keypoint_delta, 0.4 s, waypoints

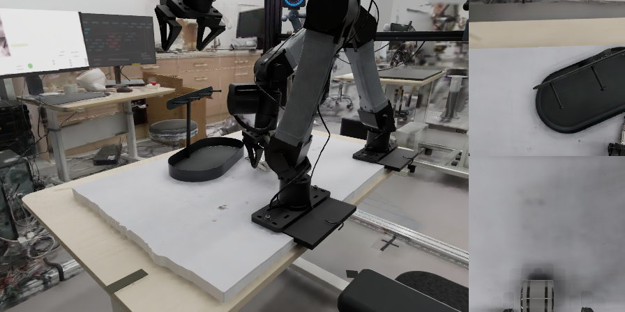R 70 307 800, -8 99 12, -85 0 -52, 43. L -110 9 740, -38 86 35, 69 1 72, 92. Camera 327, 0 34 94, 100 0 0

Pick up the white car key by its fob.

R505510502503499497509502503 L500500500
